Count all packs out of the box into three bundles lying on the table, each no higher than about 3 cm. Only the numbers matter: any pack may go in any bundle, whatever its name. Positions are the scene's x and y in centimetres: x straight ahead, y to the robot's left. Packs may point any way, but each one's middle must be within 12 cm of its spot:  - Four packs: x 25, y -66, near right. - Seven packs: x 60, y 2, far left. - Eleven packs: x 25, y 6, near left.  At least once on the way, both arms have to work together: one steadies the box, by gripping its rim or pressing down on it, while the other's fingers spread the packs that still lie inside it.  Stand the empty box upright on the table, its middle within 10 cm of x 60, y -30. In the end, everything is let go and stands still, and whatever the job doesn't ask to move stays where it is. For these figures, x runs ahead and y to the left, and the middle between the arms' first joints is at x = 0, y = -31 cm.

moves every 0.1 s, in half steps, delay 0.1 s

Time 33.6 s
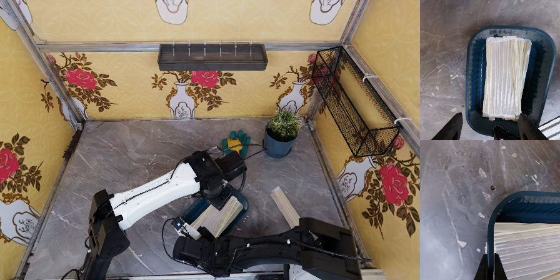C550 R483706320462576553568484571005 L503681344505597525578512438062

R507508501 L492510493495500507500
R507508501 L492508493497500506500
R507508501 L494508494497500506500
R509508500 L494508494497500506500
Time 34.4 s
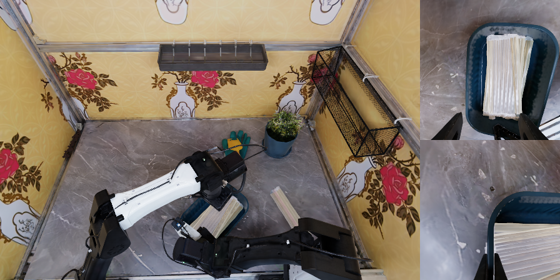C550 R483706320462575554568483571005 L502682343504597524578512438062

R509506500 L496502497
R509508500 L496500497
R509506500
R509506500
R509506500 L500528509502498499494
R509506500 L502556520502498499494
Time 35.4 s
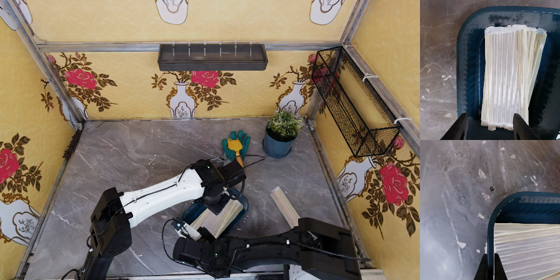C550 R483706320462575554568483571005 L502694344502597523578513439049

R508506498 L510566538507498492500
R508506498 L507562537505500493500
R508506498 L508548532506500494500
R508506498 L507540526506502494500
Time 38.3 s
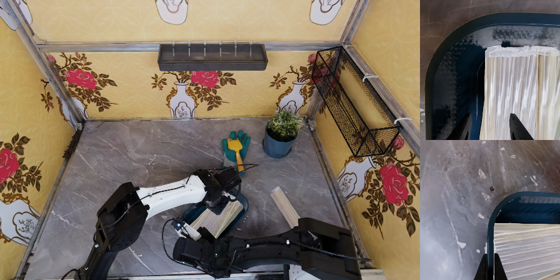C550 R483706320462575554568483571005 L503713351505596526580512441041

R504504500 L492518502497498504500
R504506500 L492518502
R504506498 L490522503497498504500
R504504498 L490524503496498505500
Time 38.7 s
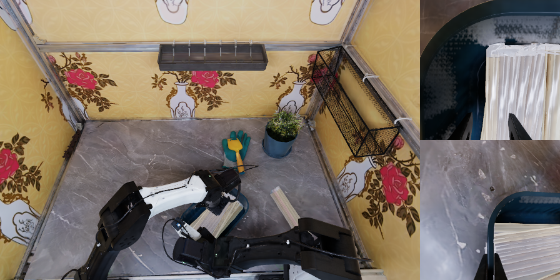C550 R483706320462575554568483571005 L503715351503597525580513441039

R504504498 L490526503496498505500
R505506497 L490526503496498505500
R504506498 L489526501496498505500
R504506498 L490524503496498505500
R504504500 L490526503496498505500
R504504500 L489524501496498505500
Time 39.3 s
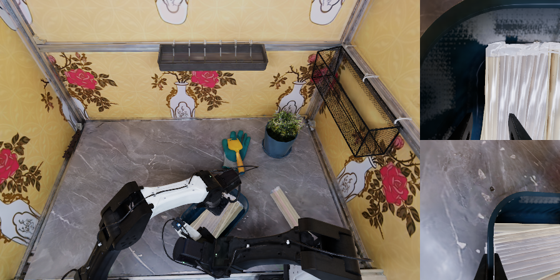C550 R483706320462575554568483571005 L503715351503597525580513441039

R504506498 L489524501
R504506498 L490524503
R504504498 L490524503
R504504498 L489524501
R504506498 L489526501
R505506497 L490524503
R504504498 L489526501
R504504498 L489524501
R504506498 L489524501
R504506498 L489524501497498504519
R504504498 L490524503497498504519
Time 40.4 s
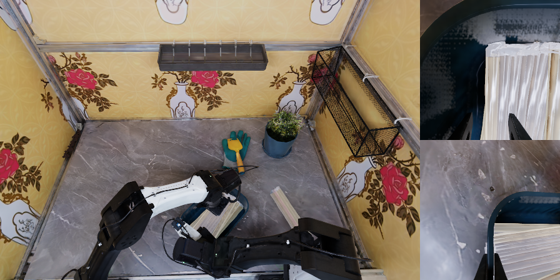C550 R483706320462575554568483571005 L502715352501597526580514441047

R504504498 L493526499495500503511
R504506498 L486526503497498506500
R504506498 L486518503
R504504498 L486516503
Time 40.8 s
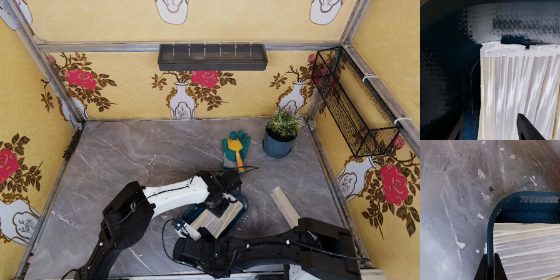C550 R483706320462575555568483571005 L503717351503597524580513441058

R503506496 L486516503
R503506496 L486516503
R503506496 L486518503
R504504498 L484522504498498505500
R504504498 L486520503498498505500
R504504498 L485520501498498505500
R503504496 L486520503498498505500
R503506496 L486520503498498505500
R504504498 L486520503498498505500
R504504498 L486520503498498505500
R504504498 L486520503498498505500
R503504496 L485520501498498505500
R503504496 L485520501498498505500
R503504496 L486520503498498505500
R504504498 L486518503498498505500
R504504498 L485518501498498505500
R504504498 L485518501498498505500
R504504498 L486518503498498505500
R504504498 L485518501498498505500
R503504496 L487520501498498505507
R503504496 L487520501498498505507
R503504496 L485520501498498505505
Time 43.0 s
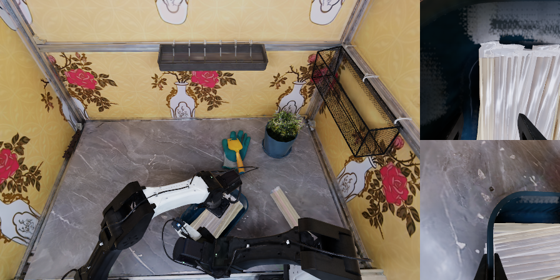C550 R483706320463575555568482571005 L503717351503597524579512441061

R503504496 L485520501498498505500
R503504496 L485520501498498505500
R504504498 L485520501498498505500
R504504498 L485520501498498505500
R504504498 L485520501498498505500
R503504496 L485520501498498505500
R504504498 L485518501498498505500
R504504498 L485520501498498505500
R504504498 L486520503498498505500
R504504498 L485520501498498505500
R504504498 L485520501498498505500
R504504498 L486520503498498505500
R504504498 L491524491493500504494
R504504498 L497530481488502502494
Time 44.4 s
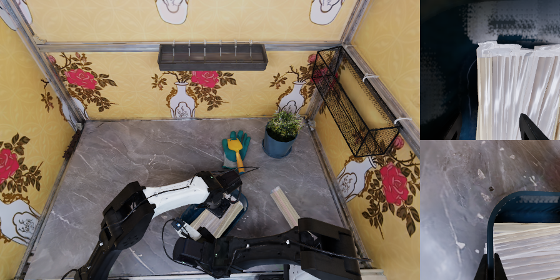C550 R483706320463575555568482571005 L503717351503597524579512441061

R504504500 L497528481488502502500
R504504498 L498520480490502503500
R504504498 L497520481492502502500
R504504498 L498520483492502502500
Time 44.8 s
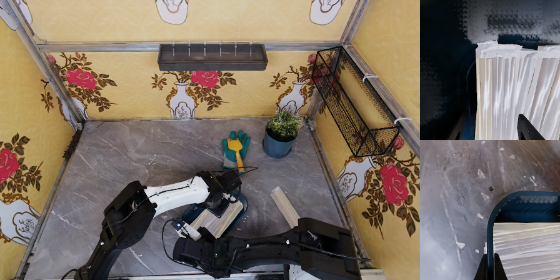C550 R483706320463575555568482571005 L503718351503597523580511441057

R504504500 L497520481492502502500
R504504500 L497520481492502502500
R504504500 L497520481492502502500
R504504498 L497520481492502502500
R504504498 L497520481492502502500
R504504498 L498520483492502502500
R504504498 L497520481492502502500
R504504498 L497520481492502502500
R504504498 L497520481492502502500
R504504498 L498520483492502502500
R504504498 L497520481492502502500
R504504498 L497514490495502503495
R504504500 L497510499499500503495
R504504500 L499510498498502501495
R504504500 L497510499498502501495
R504504498 L499510498496506500495
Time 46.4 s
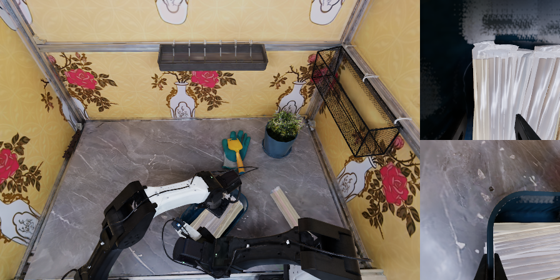C550 R483706320463575555568482571005 L504718351504598522580510440051

R504504498 L501510497495508498495
R504504498 L501512497495512498495
R504504498 L502512495494514497495
R504504498 L502512495494512497495
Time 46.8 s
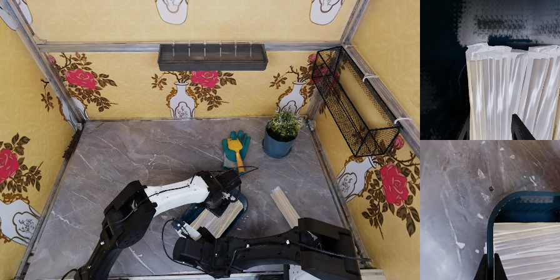C550 R483706320463575555568482571005 L505719350507598520578507438043

R504504498 L501512493494512497495
R504504500 L499510494496510497495
R504502500 L499510494497508499495
R504504498 L499510494497506499495
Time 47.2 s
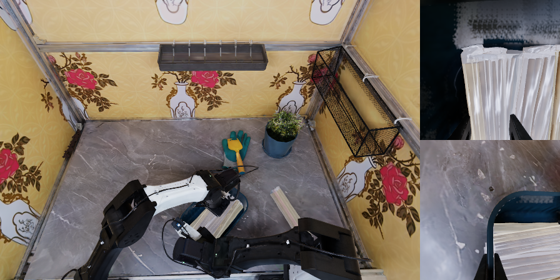C550 R483706320463575555568482571005 L505719350509598518577505436040

R504504498 L499510494497506499508
R504504498 L497510495497506499500
R504502500 L497510495498506501500
R504504498 L499510494
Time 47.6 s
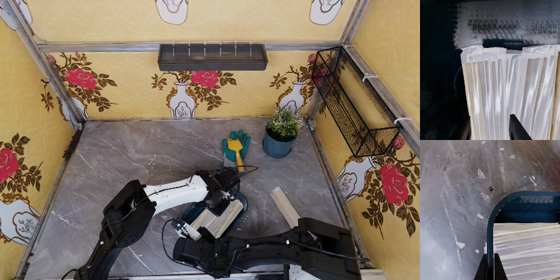C550 R483706320463575555568482571005 L505719350509598518576505435040

R504504498 L499510494
R504504498 L497510495
R504504500 L497510495
R504504500 L497510495
R504504498 L497510495
R504504498 L499510494
R504504498 L498500496498504501500
R504504500 L499490498500502500500
R504504498 L497470499
R504504498 L495452503500500500500
R504504498 L492418507
R504502500 L494386510
R504504500 L498360508504502495500
R504502498 L499344503504504495500
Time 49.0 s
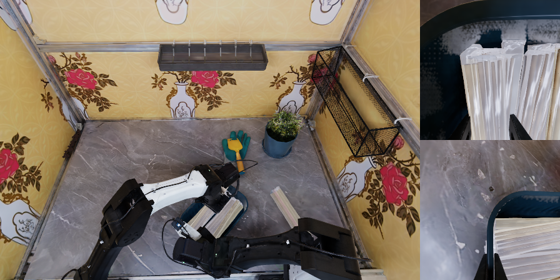C550 R483706320463575555568482571005 L504713352506599516577506437040

R504504498 L494342501504504495500
R504504498 L486346503504504495500
R504504498 L465378515503500496500
R504504498 L448404526502496499500
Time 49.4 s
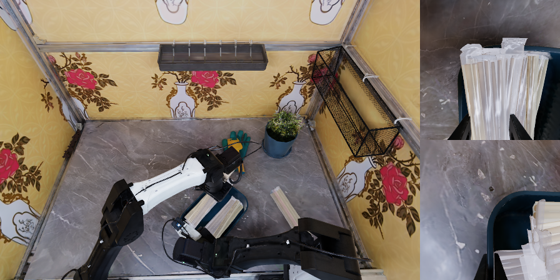C550 R483706320463575555568482571005 L505696355508598518577505437040

R504504498 L429434548500490500500
R504504500 L421444568503488496500
R504504500 L414452588504486495500
R504504498 L411458599503484494500
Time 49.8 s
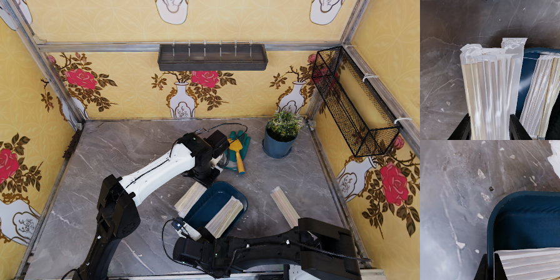C550 R483706320463575555568482571005 L493690364504598517583506444040

R504504498 L409464605505484493500
R504504498 L407474601503486494500
R504502498 L402484591502486495500
R504504498 L401486586502486495500
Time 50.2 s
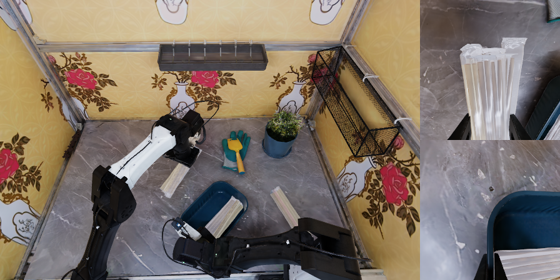C550 R483706320463575555568482571005 L473690386502598518591506459040

R504504498 L398492579503488494500
R504502500 L395494574504488495500
R504504500 L390500565504490495500
R504504500 L388504566506490494500
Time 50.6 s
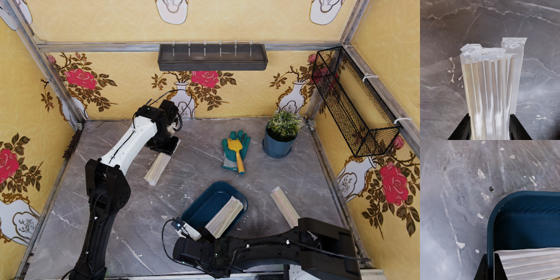C550 R483706320463575555568482571005 L455693398499599517595507469040

R504504498 L385508561508490493500
R504502498 L385510561510490492500
R504502498 L388512562512490493500
R504504498 L388516562511490494500
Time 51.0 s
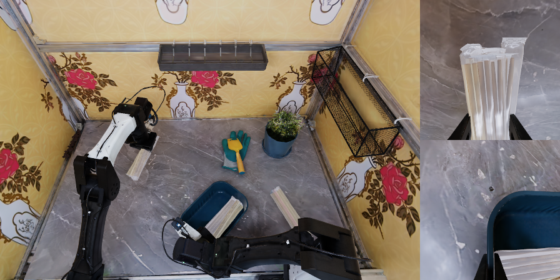C550 R483706320463575555568482571005 L432700406497599515598506480040

R504504498 L398514559511492494500
R504502498 L408506557513494495500
R504504498 L430502543511496496500
R504504498 L451500536510498497500
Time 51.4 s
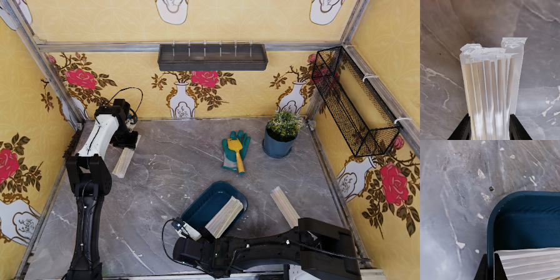C550 R483706320463575555568482571005 L409709415495599516599506492040

R504502500 L480512525509502495500
R504502500 L499524514507506496500
R504504498 L512522509506508494500
R504502498 L515494519513508495500
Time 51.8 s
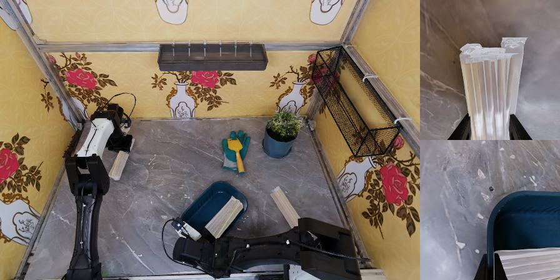C550 R483706320463575555568482571005 L405718416495599512600506493040

R504502498 L500500500500500500500
R504504500 L500500500
R504504498
R504504498
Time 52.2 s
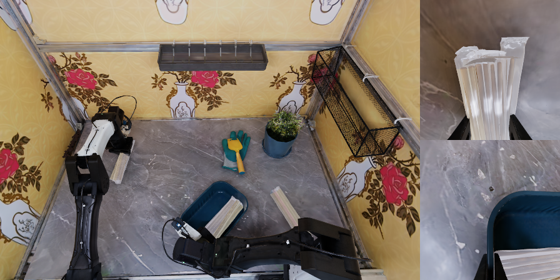C550 R483706320463575555568482571005 L405719415495599511600506493040

R504504498
R504502500
R504502500
R504502498
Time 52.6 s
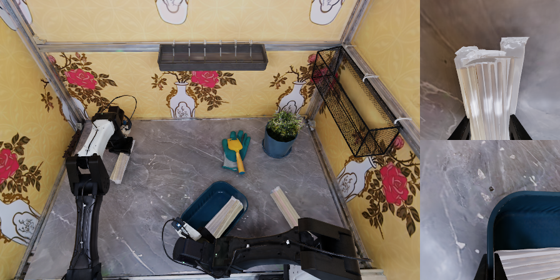C550 R483706320463575555568482571005 L405719415495599511600506493040

R504504498
R504502498
R504504500
R504502498
R504504498
R504504498
R504502500
R504504500
R504504498
R504502498
R504504498
R504504498
R504502498
R504502498
R504502500
R504504500
R504502500 L500498500502500499516
R504504498 L500498500502500499516
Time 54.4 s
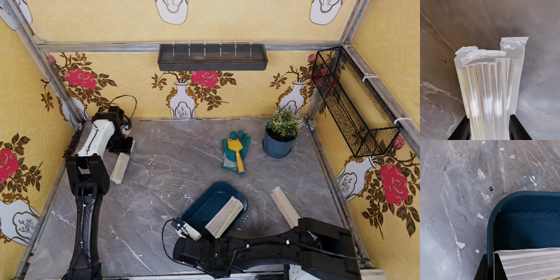C550 R483706320463575555568482571005 L404719415495599511600506493042

R504504498 L503500501502500499510
R504504498 L509502500
R504504498 L509502500
R504502498 L509502500
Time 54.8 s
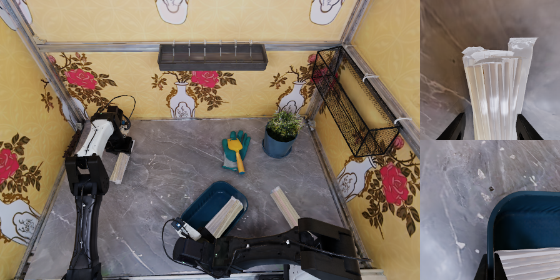C550 R483706320463575555568482571005 L403719415494599511600507494055

R504502498 L509492500
R504502500 L508482498
R504502500 L508462493
R504502500 L509444488
R504502498 L512414480
R504502498 L511390471
R504504498 L525368463507504496500
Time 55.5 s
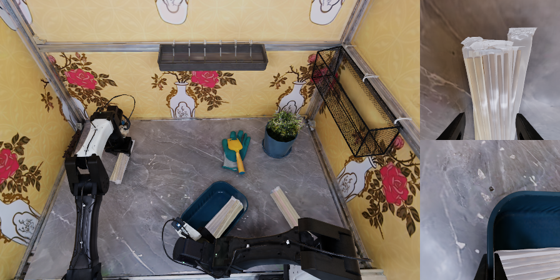C550 R483706320463575555568482571005 L403718412494600507600506494055

R504504498 L538348461511506496500
R504502498 L566358450515512494500
R504502500 L592384438512518493500
R504502500 L618412428510522492500
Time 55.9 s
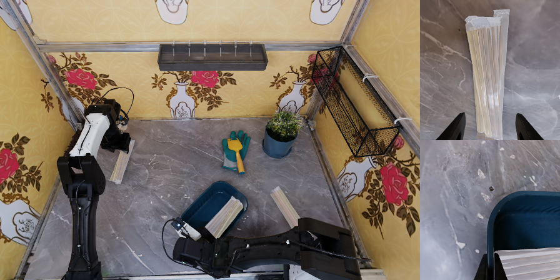C550 R483706320463575555568482571005 L408703405494600508599506491055

R504504498 L633424434513524491500
R504502498 L638428435517524489500
R504502498 L639424433518524488500
R504502500 L636420432519524485500
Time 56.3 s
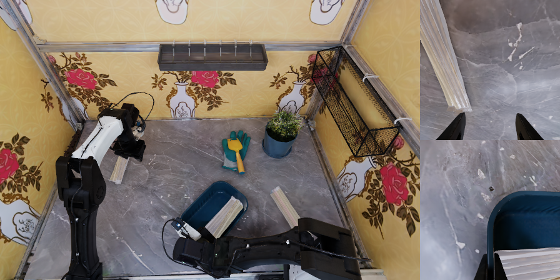C550 R483706320463575555568482571005 L427698392496600506597505477055

R504504498 L635420430519522485500
R504504498 L635426426516522484500
R504502498 L635430421512522484500
R504502500 L636434419510522485500
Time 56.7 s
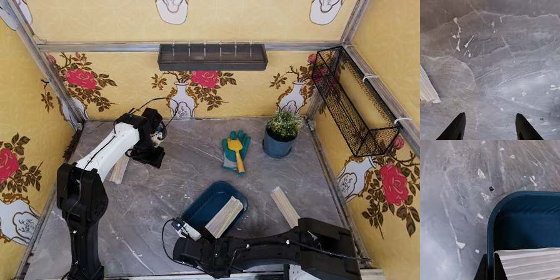C550 R483706320463575555568482571005 L451690379501599511592504462055

R504504500 L631434414509520484500
R504504498 L628440409507520484500
R504504498 L624444406507520484500
R504504498 L618454408506520485500
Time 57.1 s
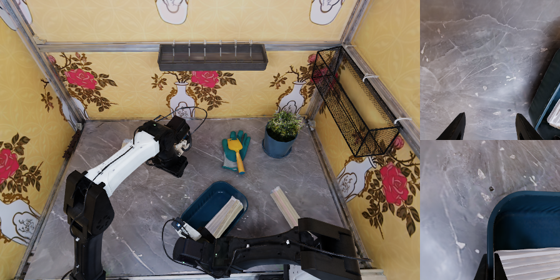C550 R483706320463575555568482571005 L473687367505599513586502449055

R504502498 L616460411506518485500
R504504498 L611466416506516483500
R504502500 L613472419506516483500
R504504500 L608480427506516483500
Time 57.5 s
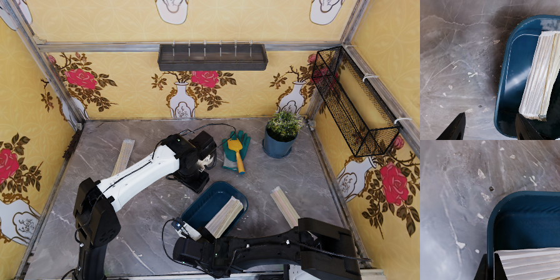C550 R483706320463575555568482571005 L491686352509599512579501439055

R504504498 L606486435505516484500
R504504498 L592494447503512485500
R504502498 L579496457502510487500
R504504500 L558490468502506487500
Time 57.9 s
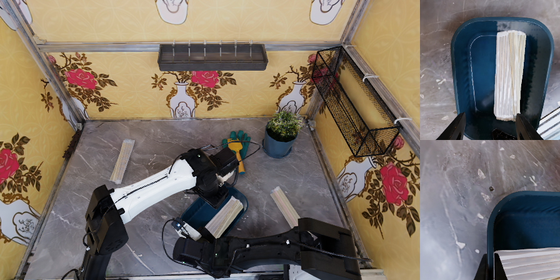C550 R483706320463575555568482571005 L504688343513598513574499433055

R504502498 L545482478502504487500
R504502500 L530478488502502487500
R504504498 L521476493503502489500
R504502498 L516478496501502490500
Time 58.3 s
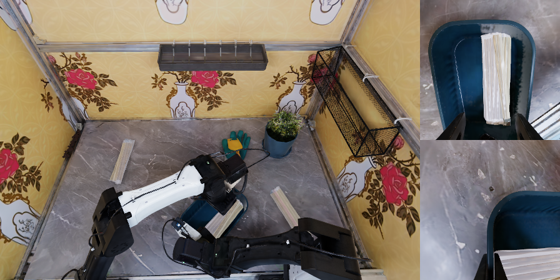C550 R483706320463575555568482571005 L509689340514598513573498432055

R504502498 L513478495501502490500
R504504500 L513478495501502490500
R504502500 L512478493501502490500
R504504498 L512480493502502492500
R504502498 L512480493502502492500
R504502498 L512480493502502492500
R504502500 L511480494502502492500
R504502498 L511480494502502492500
R504504498 L509480495501502493500
R504502498 L507480496501502493500
R504502500 L507480496501502493500
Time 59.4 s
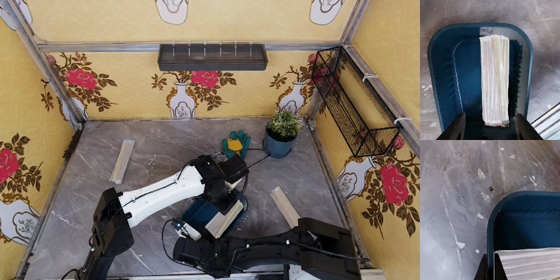C550 R483706320463575555568482571005 L510689340515598513573498432055

R504504500 L507480496501502493500
R504502500 L507480496501502493500
R504502498 L507480496501502493500
R504504498 L507480496501502493500
R504502498 L507482496502502495500
R504502500 L505484497502502495500
R504504500 L503484496
R504502498 L503486496
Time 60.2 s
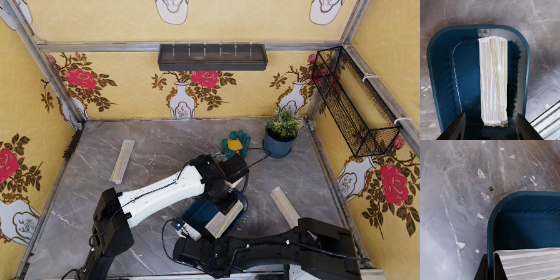C550 R483706320463575555568482571005 L510688340517598513573497432055

R504504498 L501486497
R504502498 L501486497
R504504498 L501486497
R504504498 L501486497
R504502500 L501486497
R504502500 L501486497
R504502498 L501486497
R504504498 L499488498
R504504498 L499492498
R504502500 L499492498
R504502498 L499492498
R504504500 L499494498
R504504498 L499494498
R504502500 L499494498
R504504498 L499494498
R504504498 L499494498
R504502498 L499494498
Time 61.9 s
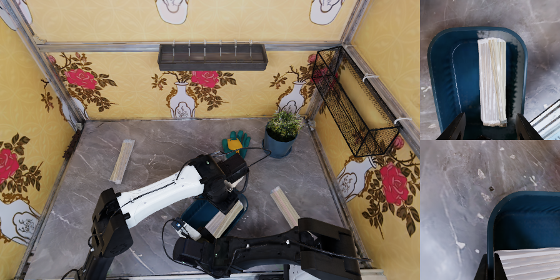C550 R483706320463575555568482571005 L511687340517598513573496431055

R504502500 L497496499
R504502500
R504502500
R504504498
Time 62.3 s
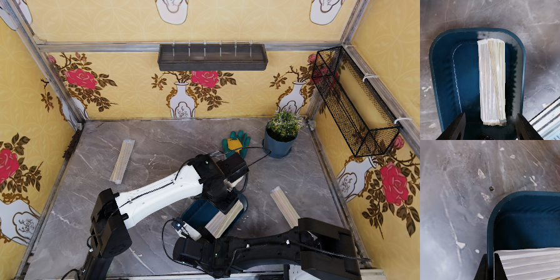C550 R483706320463575555568482571005 L511686340518597514573496431055

R504502498
R504502498 L497534499500498500531
R504502498 L495564498500498500531
R504504498 L496568497501498502517
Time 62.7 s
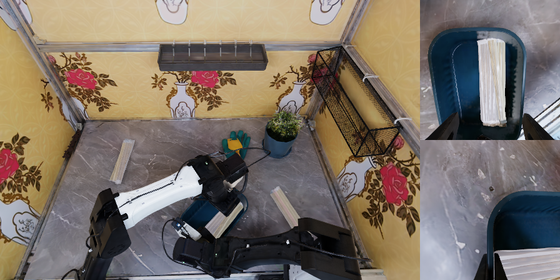C550 R483706320463575555568482571005 L509690339517598513573496431085

R504502500 L505574504502496499500
R504502500 L513572507503496494500
R504502500 L510568506502496495500
R504504498 L507566505503494496500
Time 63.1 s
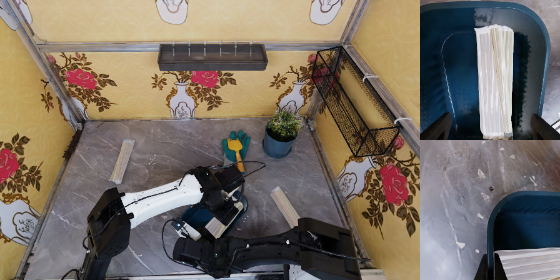C550 R483706320463575555568482571005 L508701338516598512573497431086

R504504498 L514558508503494494500
R504502498 L510558506503494496500
R504504498 L509550504
R504504498 L509544504
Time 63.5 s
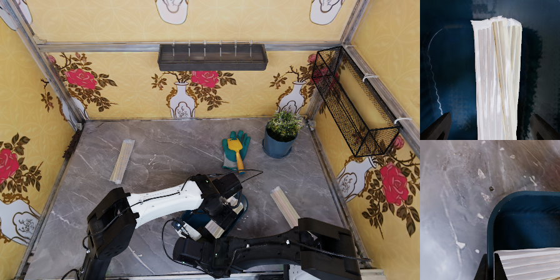C550 R483706320463575555568482571005 L508708338518597514574496432086

R504502498 L506546503
R504502500 L501552502
R504502500 L498554501498496505500
R504502500 L497552499497496506500
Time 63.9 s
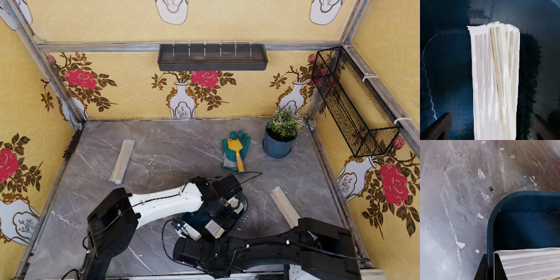C550 R483706320463575555568482571005 L510710338521597515574495432086

R504502498 L496554497497496506500
R504502498 L495552498495498507500
R504502498 L495554498496498509500
R504502500 L495554498496498509500
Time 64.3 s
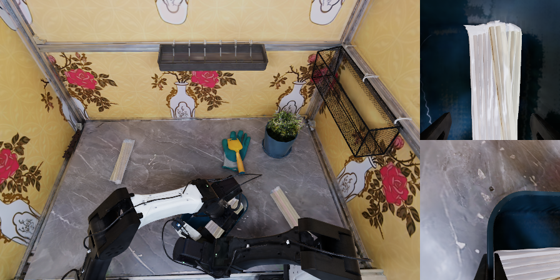C550 R483706320463575555568482571005 L510712339521596516574494433086

R504502498 L494554497496498509500
R504502498 L492552498496498509500
R504502498 L492548498495498507500
R504502500 L492544498497498506500
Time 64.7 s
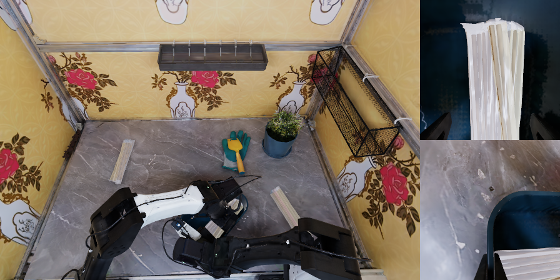C550 R483706320463575555568482571005 L510714339521596515574495433086

R504502500 L492542498495498507500
R504504498 L492540498496498509500
R504502498 L492538498495498507500
R504502498 L492538498495498507500
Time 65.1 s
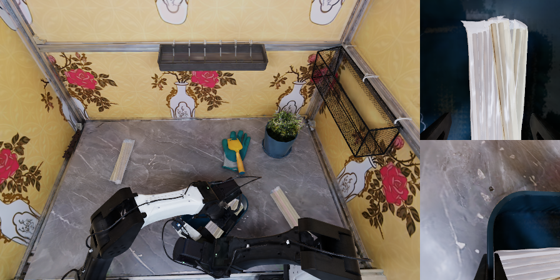C550 R483706320463575555568482571005 L510715339521596516574495433086

R504502498 L494538497495498507500
R504502498 L492538498495498507500
R504504498 L492536498496498509500
R504502500 L492536498496498509500
R504502500 L492538498495498507500
R502502499 L494538497495498507500
R504502498 L494538497495498507500
R504502498 L492538498495498507500
R504502498 L492542498496498509500
R504502498 L491546496494498510500
R504502498 L491550496494498510500
R504502500 L488556495493498513500
R504502498 L488558495493498513500
R504504498 L487558493493498513500
R502504499 L490552494492498511500
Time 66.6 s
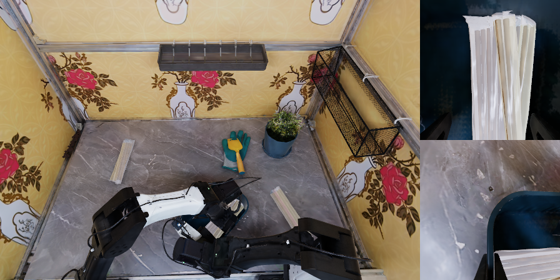C550 R483706320463575555569482570005 L510717339519597516574496433086

R502502499 L492546493494498510500
L492544493493498508500
R501504497 L492542493493498508500
R501502497 L492542493493498508500
R501504497 L492542493493498508500
R501504497 L492542493493498508500
L492542493493498508500
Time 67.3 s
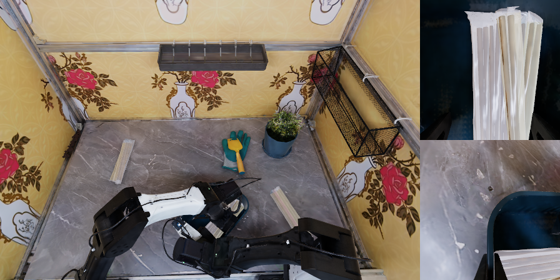C550 R483706320463575555569482570005 L509718339518597516574497433086

L493538492495498507500
L495534491494498506500
L493534492494498506500
L493534492494498506500
L495534491494498506500
L493534492495498507500
L493534492495498507500
L495534491494498506500
L493534492494498506500
L495534491494498506500
L493534492494498506500
L491534496497498506495
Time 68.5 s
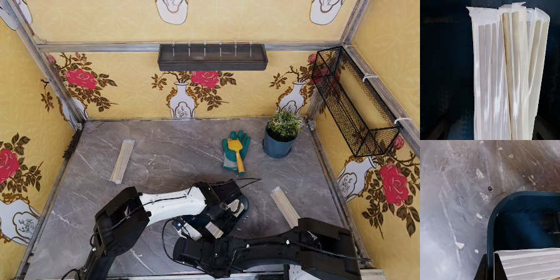C550 R483706320463575555569482570005 L509718339518597515574497433086

L487534501498498508495
L481536503499498507493
L478536505501500506493
L476536506502500508493
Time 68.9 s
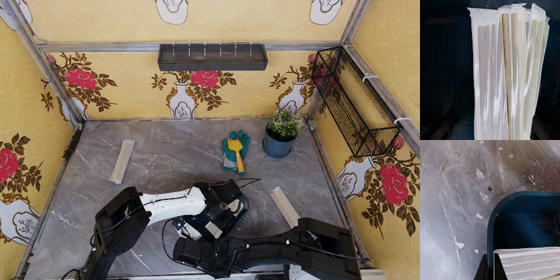C550 R483706320463575555569482570005 L509719340517597517575499433079

L476536506501500506493
L479536503499500507493
L479536500498502508493
L483536498497502506493
